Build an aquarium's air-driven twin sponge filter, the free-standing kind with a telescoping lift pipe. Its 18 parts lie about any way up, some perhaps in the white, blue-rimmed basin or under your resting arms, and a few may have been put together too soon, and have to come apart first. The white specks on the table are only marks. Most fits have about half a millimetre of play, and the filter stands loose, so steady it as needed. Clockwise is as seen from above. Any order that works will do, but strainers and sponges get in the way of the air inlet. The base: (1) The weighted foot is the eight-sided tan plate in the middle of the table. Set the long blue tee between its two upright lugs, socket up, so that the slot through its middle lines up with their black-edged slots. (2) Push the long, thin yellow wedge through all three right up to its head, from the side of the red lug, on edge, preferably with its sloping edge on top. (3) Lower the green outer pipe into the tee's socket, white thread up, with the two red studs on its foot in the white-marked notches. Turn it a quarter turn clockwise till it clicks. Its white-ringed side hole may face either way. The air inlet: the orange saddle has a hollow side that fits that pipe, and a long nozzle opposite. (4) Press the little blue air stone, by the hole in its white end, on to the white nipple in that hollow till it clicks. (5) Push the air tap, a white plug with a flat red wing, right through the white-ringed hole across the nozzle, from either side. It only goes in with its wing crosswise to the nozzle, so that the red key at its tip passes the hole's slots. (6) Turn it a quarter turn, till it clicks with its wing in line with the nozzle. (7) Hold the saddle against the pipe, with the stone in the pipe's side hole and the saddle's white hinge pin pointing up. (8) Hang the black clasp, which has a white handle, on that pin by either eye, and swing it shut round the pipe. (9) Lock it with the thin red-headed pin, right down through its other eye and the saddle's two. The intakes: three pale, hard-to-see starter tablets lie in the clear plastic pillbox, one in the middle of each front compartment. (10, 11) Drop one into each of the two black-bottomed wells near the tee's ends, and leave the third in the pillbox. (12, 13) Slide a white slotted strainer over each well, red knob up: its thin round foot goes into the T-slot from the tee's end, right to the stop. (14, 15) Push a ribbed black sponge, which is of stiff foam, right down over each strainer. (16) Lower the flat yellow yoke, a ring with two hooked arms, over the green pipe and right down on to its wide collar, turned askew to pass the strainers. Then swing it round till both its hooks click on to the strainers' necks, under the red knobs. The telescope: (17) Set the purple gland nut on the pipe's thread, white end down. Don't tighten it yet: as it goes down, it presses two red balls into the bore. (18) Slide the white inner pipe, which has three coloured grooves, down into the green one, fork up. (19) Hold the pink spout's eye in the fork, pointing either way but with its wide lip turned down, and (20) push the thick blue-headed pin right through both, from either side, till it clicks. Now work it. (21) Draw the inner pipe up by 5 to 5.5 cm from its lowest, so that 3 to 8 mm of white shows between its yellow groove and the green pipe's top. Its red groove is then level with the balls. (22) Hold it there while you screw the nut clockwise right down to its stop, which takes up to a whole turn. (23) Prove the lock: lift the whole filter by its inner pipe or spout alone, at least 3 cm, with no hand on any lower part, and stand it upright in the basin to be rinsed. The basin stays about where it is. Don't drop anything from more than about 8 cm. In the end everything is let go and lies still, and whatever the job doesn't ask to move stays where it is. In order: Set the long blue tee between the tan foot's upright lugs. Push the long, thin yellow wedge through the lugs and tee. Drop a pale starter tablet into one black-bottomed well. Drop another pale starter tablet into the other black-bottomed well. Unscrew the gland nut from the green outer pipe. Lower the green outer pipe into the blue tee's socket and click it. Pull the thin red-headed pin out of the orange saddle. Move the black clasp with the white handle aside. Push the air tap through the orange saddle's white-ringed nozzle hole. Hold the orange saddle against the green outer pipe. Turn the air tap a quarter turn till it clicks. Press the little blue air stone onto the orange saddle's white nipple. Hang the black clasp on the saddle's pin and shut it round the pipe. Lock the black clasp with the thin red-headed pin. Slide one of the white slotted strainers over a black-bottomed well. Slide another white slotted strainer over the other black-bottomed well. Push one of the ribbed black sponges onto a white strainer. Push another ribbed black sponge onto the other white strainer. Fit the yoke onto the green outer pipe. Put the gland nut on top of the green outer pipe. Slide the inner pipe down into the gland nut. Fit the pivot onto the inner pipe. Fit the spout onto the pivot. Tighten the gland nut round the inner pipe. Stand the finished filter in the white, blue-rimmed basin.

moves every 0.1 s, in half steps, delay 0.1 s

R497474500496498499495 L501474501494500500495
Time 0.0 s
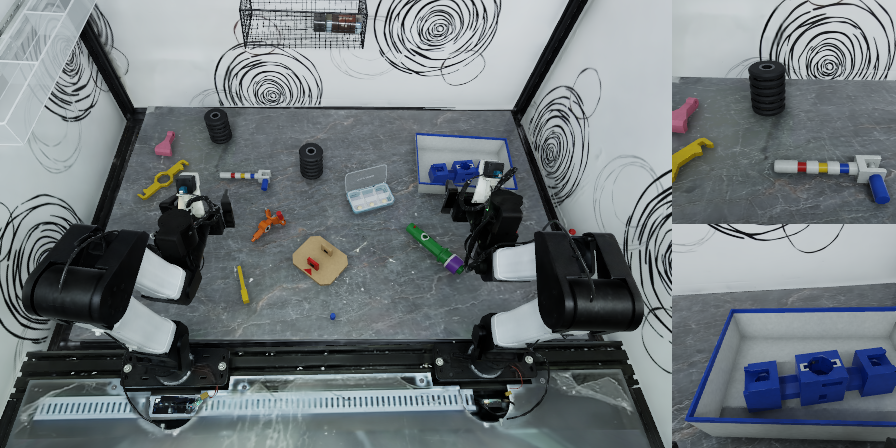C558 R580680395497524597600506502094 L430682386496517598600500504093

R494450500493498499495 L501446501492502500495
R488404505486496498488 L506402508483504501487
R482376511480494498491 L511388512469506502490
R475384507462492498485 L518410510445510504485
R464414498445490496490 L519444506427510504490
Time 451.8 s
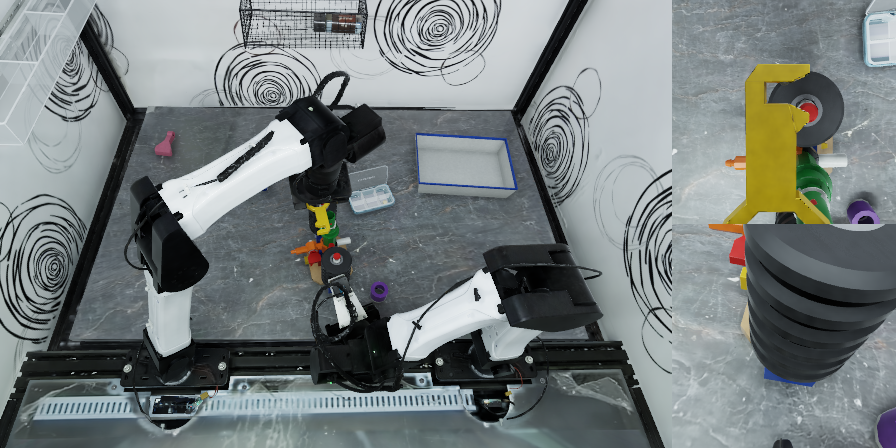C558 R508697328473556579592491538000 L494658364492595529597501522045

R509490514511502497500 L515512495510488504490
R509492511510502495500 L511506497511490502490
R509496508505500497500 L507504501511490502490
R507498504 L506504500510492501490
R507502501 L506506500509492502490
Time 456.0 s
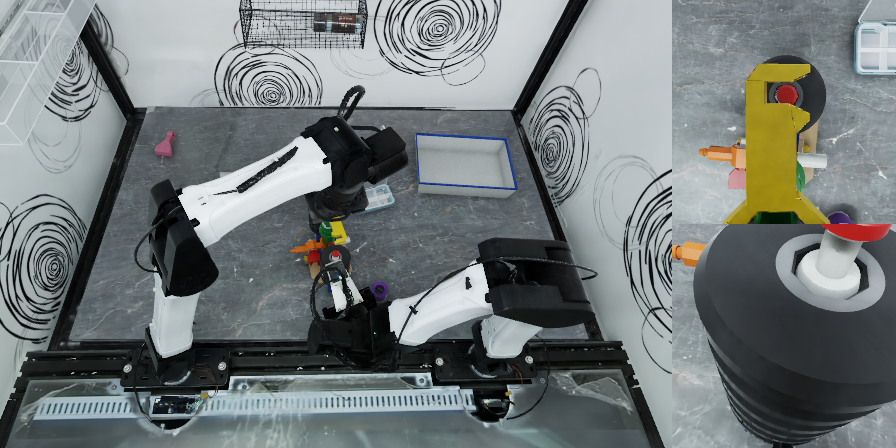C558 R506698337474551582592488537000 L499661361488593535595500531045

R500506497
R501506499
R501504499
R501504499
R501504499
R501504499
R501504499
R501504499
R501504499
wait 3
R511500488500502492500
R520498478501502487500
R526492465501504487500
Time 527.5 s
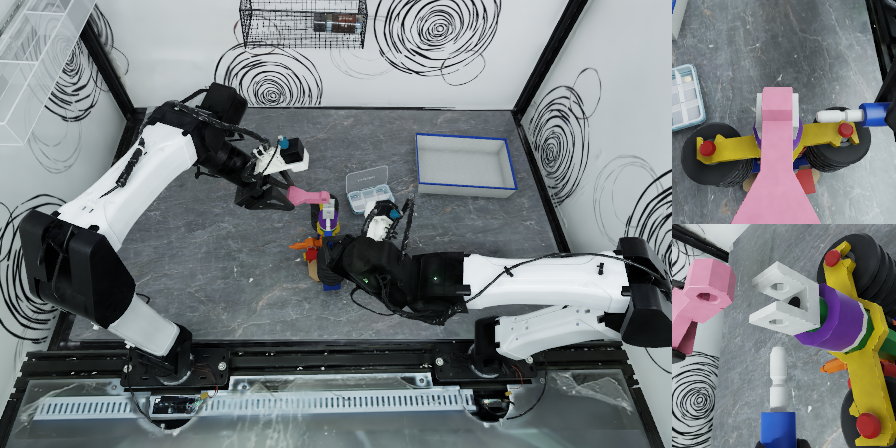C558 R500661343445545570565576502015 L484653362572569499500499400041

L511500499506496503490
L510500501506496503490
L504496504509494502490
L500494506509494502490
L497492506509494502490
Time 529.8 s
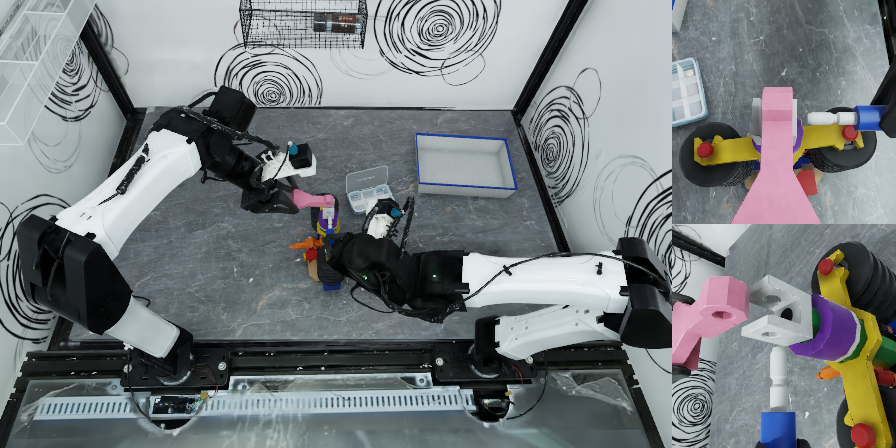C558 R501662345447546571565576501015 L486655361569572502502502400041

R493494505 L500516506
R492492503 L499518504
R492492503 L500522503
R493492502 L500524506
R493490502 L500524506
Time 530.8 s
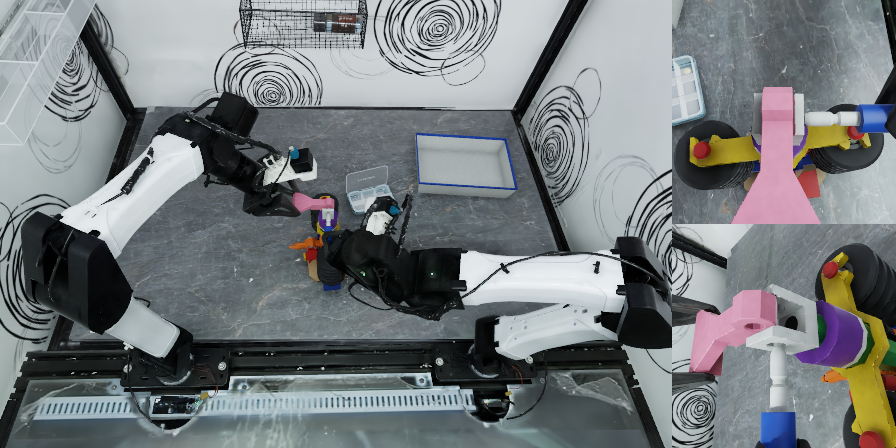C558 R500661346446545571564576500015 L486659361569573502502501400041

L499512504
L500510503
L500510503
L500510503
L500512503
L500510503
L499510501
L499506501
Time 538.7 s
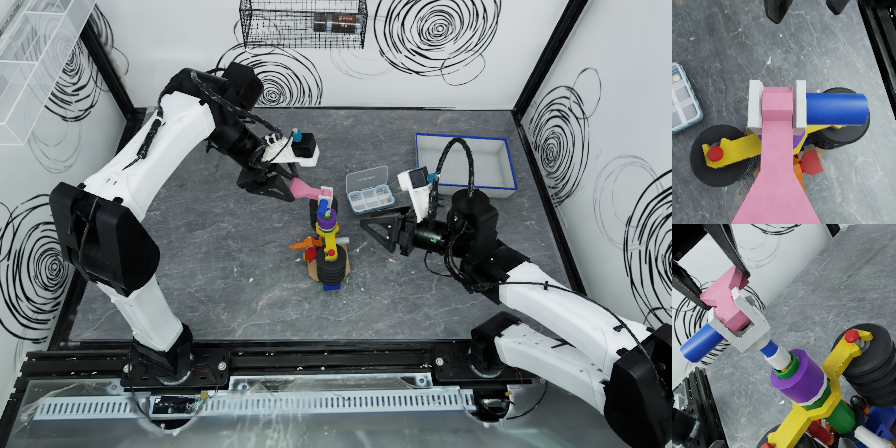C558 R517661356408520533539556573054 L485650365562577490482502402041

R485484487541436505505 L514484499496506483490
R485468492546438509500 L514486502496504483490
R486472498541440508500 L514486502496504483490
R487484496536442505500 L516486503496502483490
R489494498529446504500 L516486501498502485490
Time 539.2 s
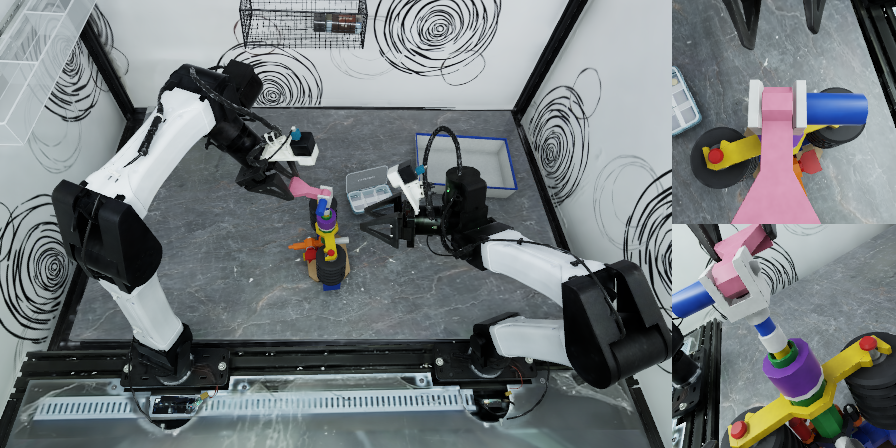C558 R515663359402518508515539591058 L485650364564576488480501402041

R491500495524448503500 L513486501498502487490
R494500492520456505500 L511488502500502492490
R495498490516462506500 L507494501
R496496483512468505500 L504504501
R496494486507470507500 L500508500
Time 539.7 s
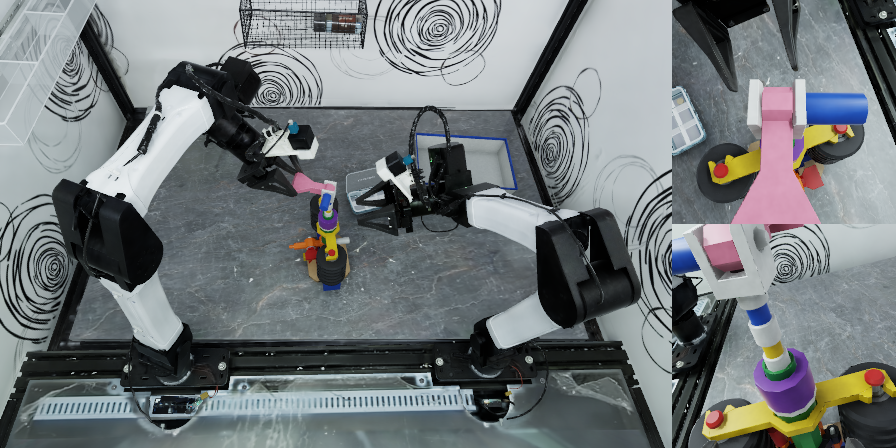C558 R513665363403521489494523597058 L486647365568572487479502402041

R498492487505474507500 L500508500
R499492486502476507500 L499508499
R499490483499478507500 L499506499
R498486482498480509500 L499506499
R496484483496482510500 L499506499
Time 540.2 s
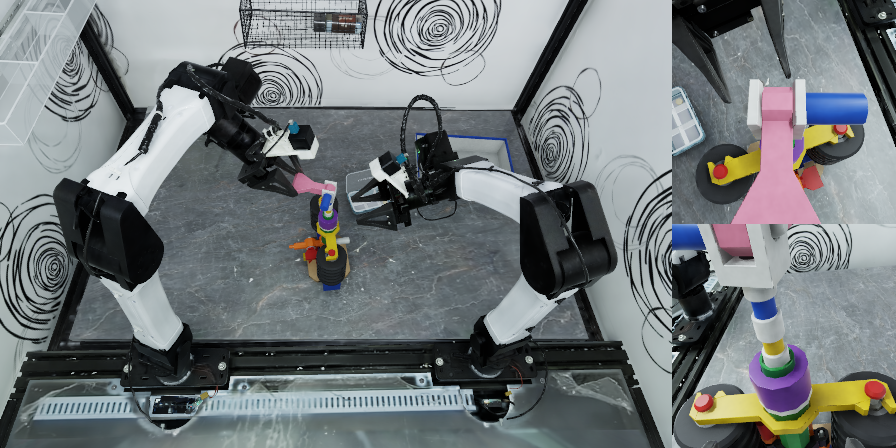C558 R512666364405524480482513598058 L486648365568572487479502402041

R496484483495482509500 L499506499
R497482489495484509500 L499506499
R497482489495486509500 L497504500
R498482487492486509500
R497482489490486508500
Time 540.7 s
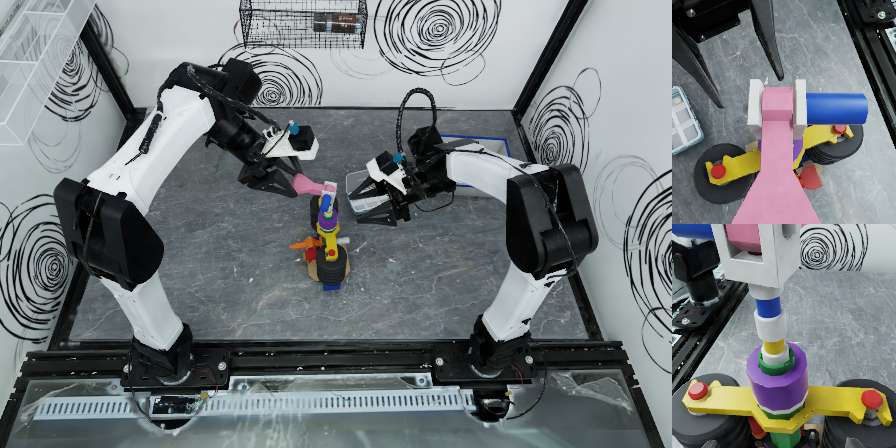C558 R511666365407526473474506596058 L486648364568572486479501402041

R495482493492488509500
R495484493493488507500
R495484493493490507500
R493482496495490506500
R494486495493490505500
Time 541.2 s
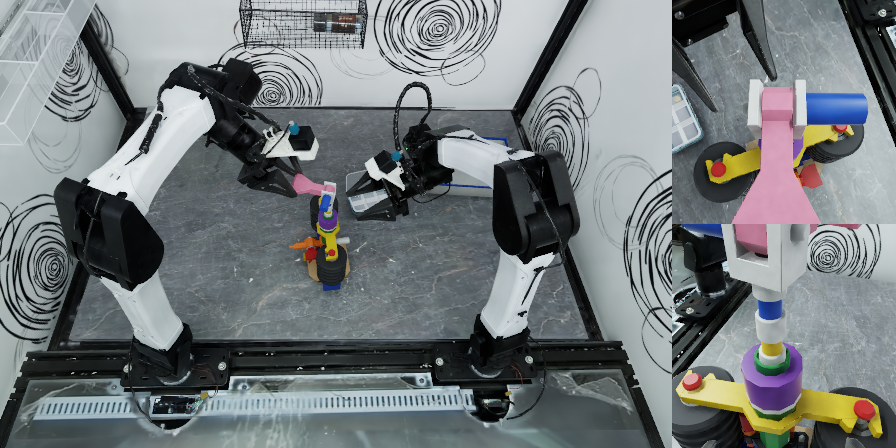C558 R510666367409526468467499594058 L486648365567573487479501402041

R493488493493488505500
R495488490489492503500
R495488485485496502500
R498486482483498501500
R496484483482500502500
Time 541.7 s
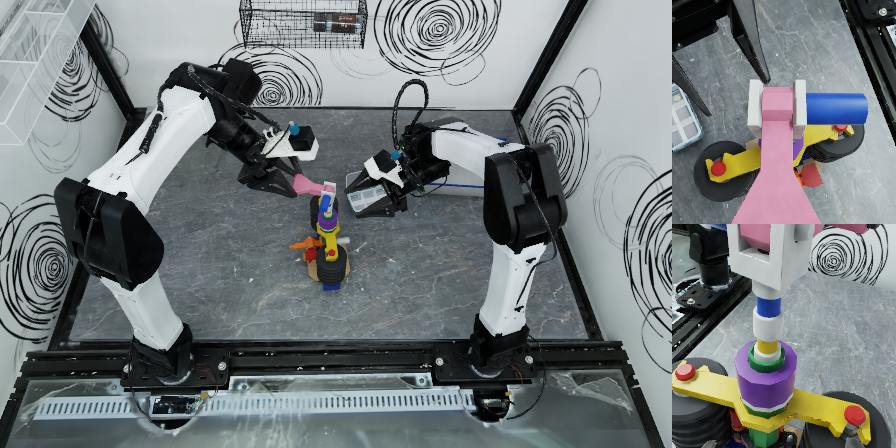C558 R510666368410527465462493592058 L486648365567573487480501402041

R496484486480500501500
R496484486480500501500
R497486489482500502500
R497488492485500502500
R498492496489502503500
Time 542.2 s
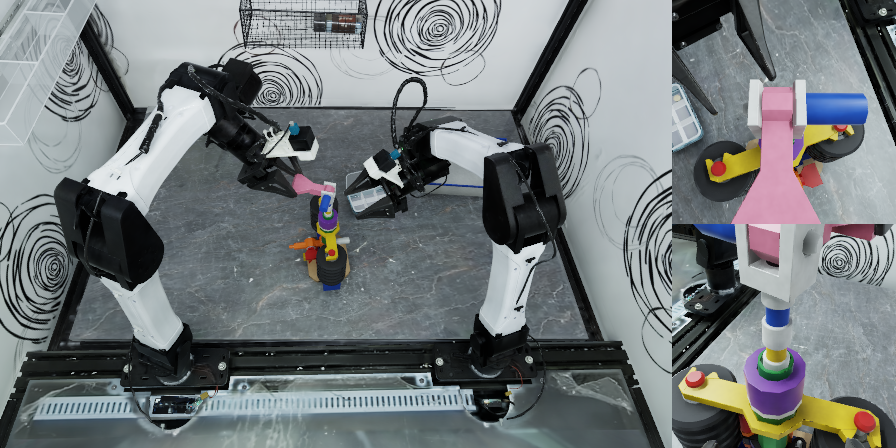C558 R510665366411525463461498592058 L486648365567573487480501402041

R499494499493502502500
R499494499
hold
hold
hold
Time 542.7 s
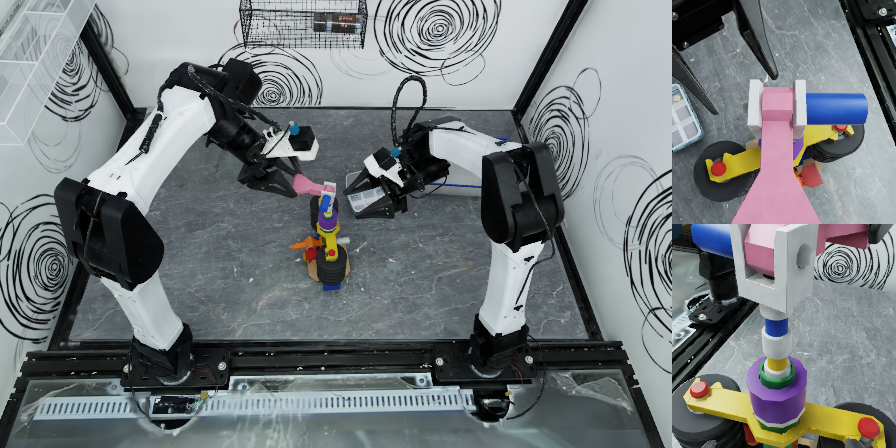C558 R509665366410523463462500592058 L486648365567573487480501402041

hold
R494502497
R487504494 L500498500
R475506489
R467502486
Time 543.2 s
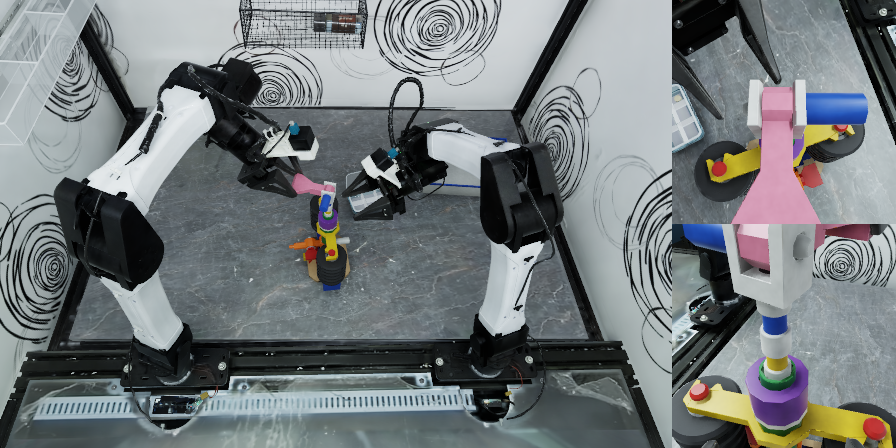C558 R508667365411523462461504592058 L486648365567573487480501402041

R463496488507500504500
R464492495509500505500
R473492503509502505500
R479494505509502505500
R483494504509502505500
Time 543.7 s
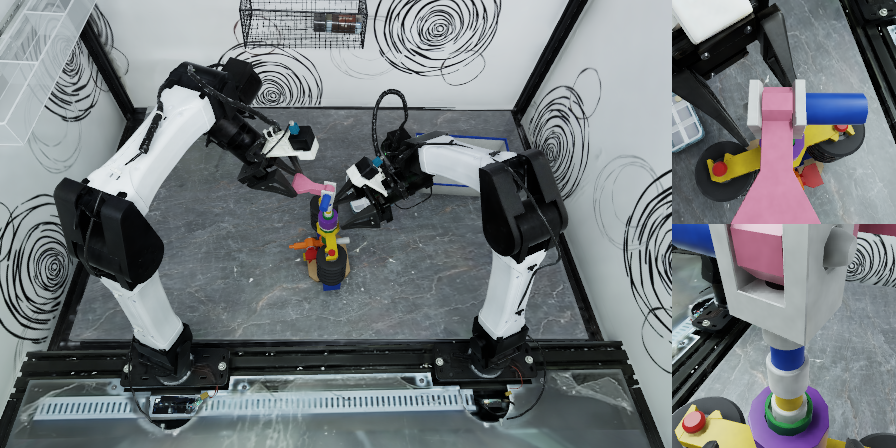C558 R502668362411523461461505592058 L486648365567573487480501402041

R483492501509502505500
R487490502510502504500
R487488502510502504500
R485488502510502504500
R484492499510500504500
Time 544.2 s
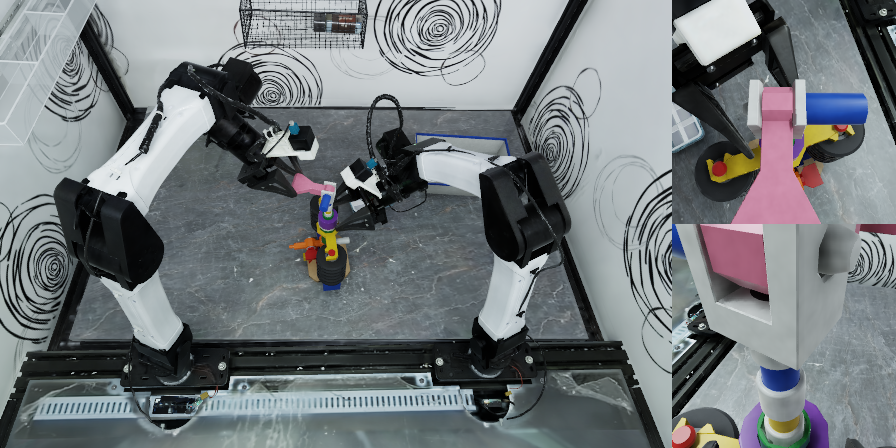C558 R499668361411523461461505592058 L486648365567573487480501402041

R487492502510500504500
R495492506510502504500
R499492507510502504500
R500492506510502504500
R500490506511502502500
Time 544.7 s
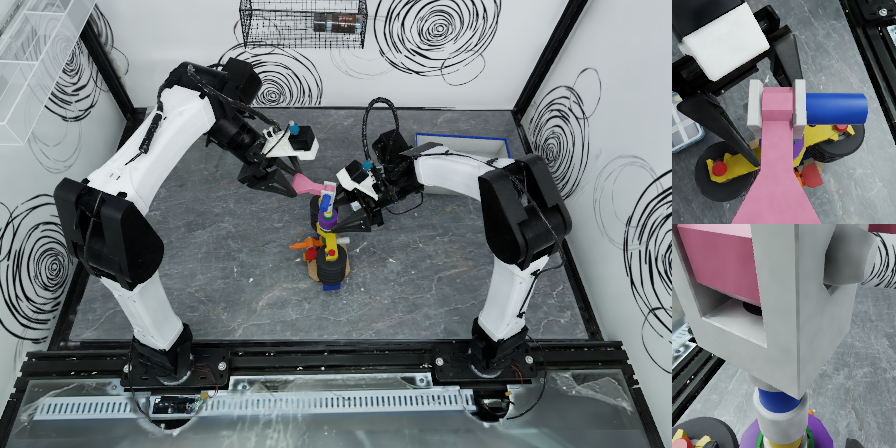C558 R498669360411522461461506592058 L486648365567573487480501402041

R500490506511502502500
R500490506510500504500
R500496506507500501500
R500502503
R499502504
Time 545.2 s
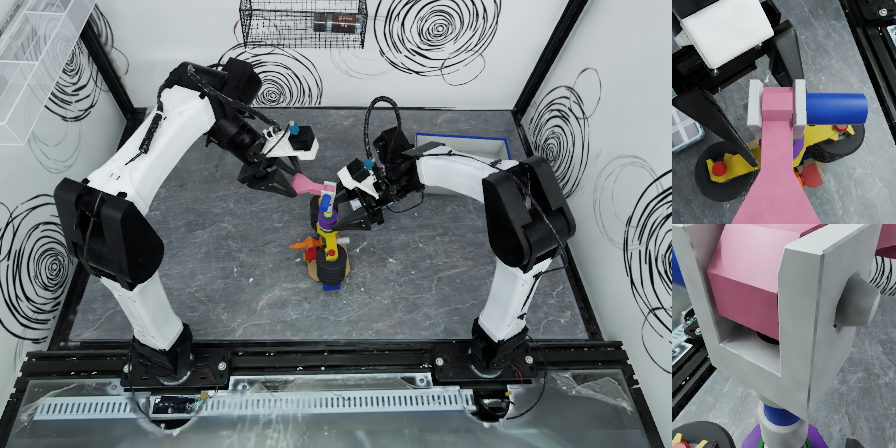C558 R498667360410522461461502592058 L486648365567573487480501402041

R500502503
R500502503
hold
hold
hold
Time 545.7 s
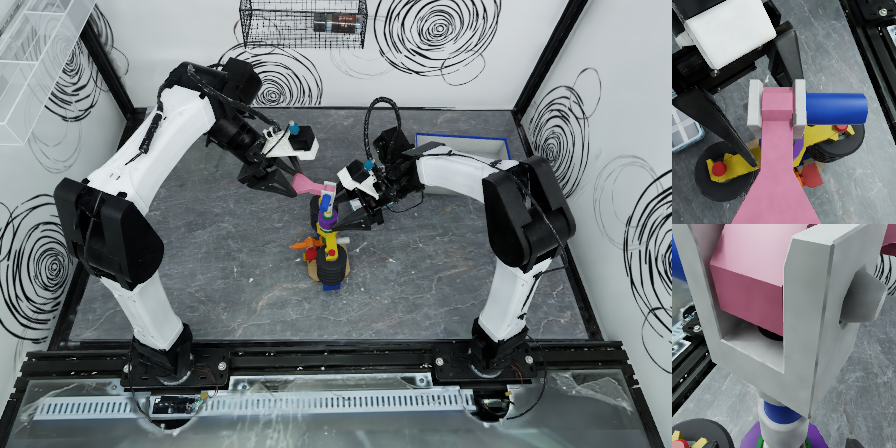C558 R498667360411523462461501592058 L486648365567573487480501402041

hold
hold
hold
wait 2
R498502511506504503468
R495500520514506505468
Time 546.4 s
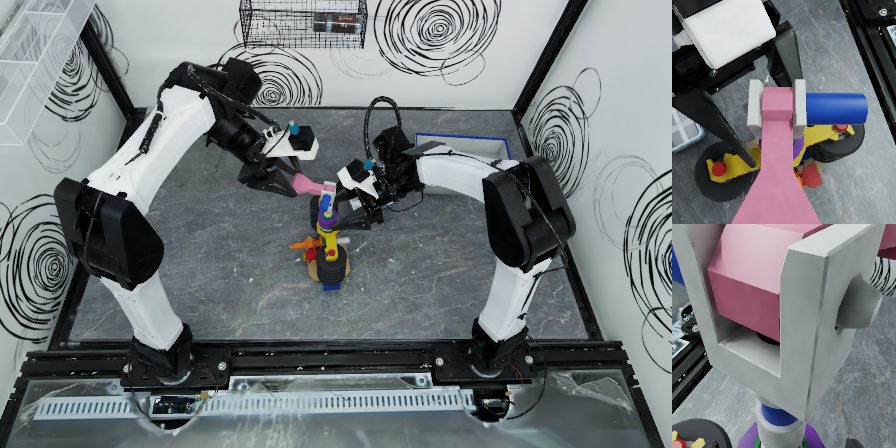C558 R498667361410523462461500592051 L486648365567573487480501402041

R494506524519514503482
R489512528524520503489
R490510529523536502489
R491508535518550500489
R495510533513558498490
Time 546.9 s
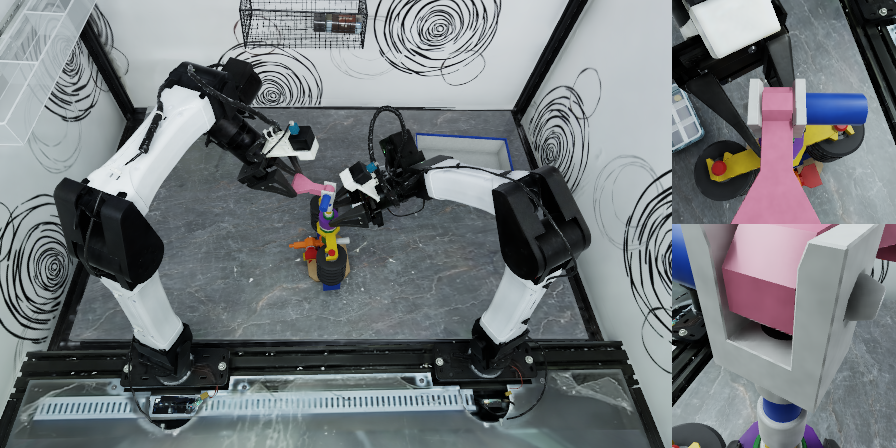C558 R498667361407522470469498595038 L486648364567573486479501402041

R496516534501564496490
R499520534497568495490
R503524532494570495490
R506528532493572493490
R510530531490572493490
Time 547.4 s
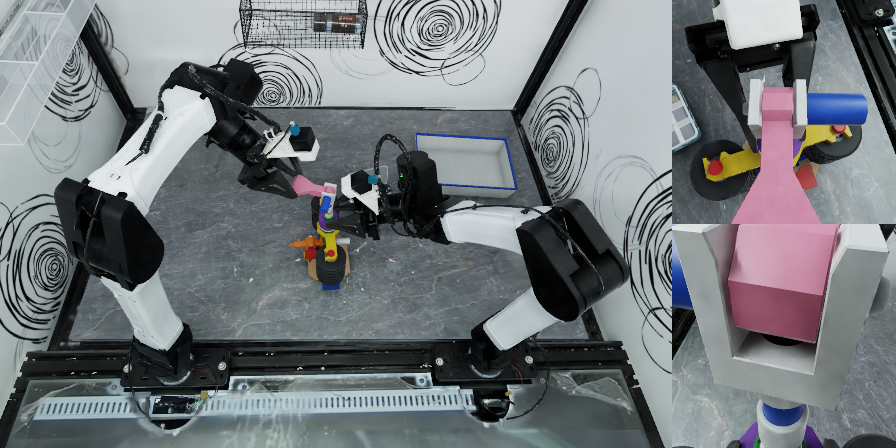C558 R498667361403523503503497600038 L486648364567573486479500402041

R513532530490572493490
R517532529490572493490
R521534527493570493490
R524534527493570493490
R524534521494568495490
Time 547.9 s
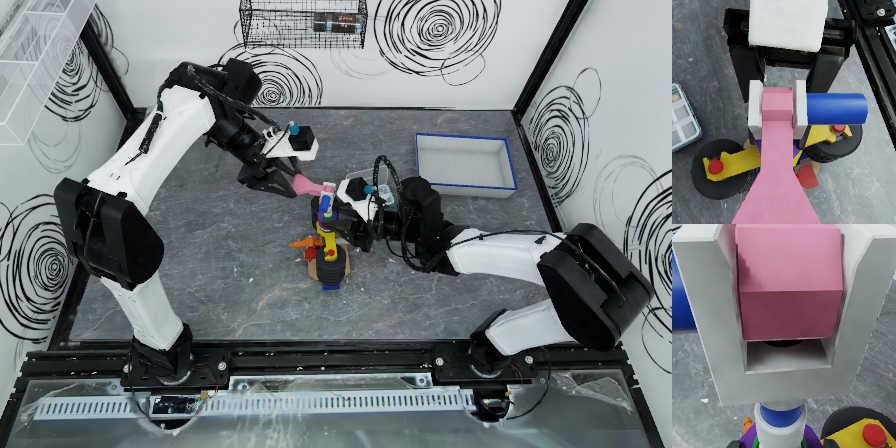C558 R498667362410524536536498593038 L486648364567573486480500402041

R522534517494564495490
R515528508494550497490
R507522498493534499490
R505512497495518503521
R503500497497506506521
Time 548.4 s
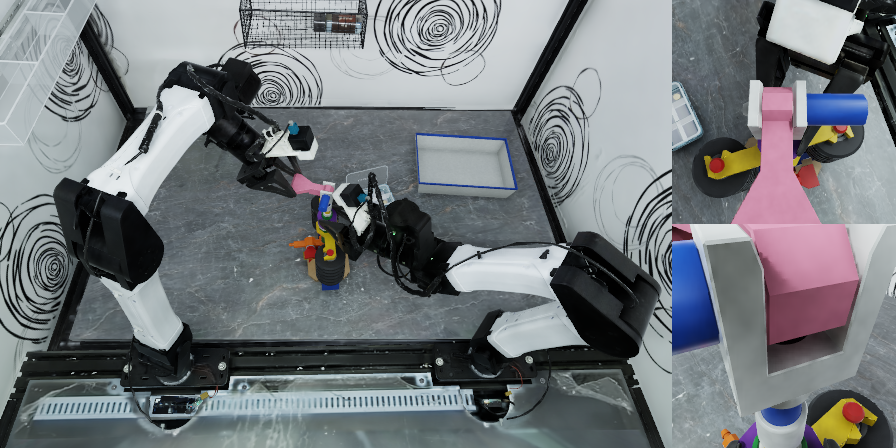C558 R498668362421524556558499582043 L486648365567573487480501402041

R501500490497490506515
R496500483497478506500
R496500478497464506500
R497500476499452504500
R499500477500446503500
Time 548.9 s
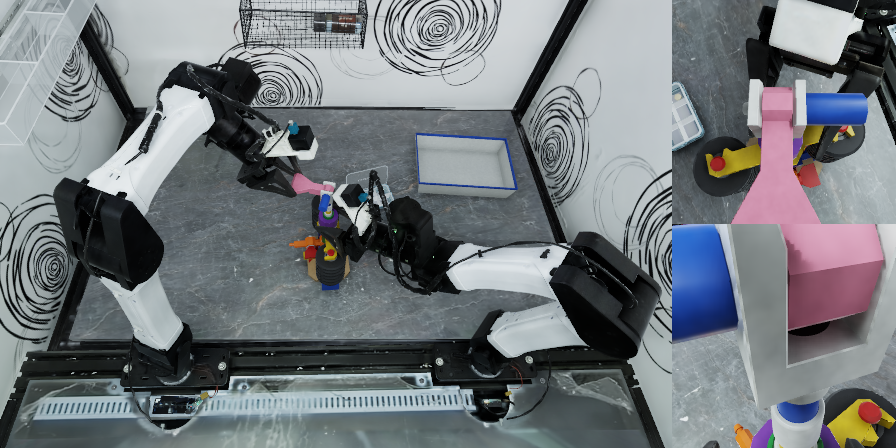C558 R498668361416525548550502587058 L486648365567573487480501402041

R494500476500440503500
R492498476500440503500
R492496476502438504500
R494498473502440504500
R497502473499440504500
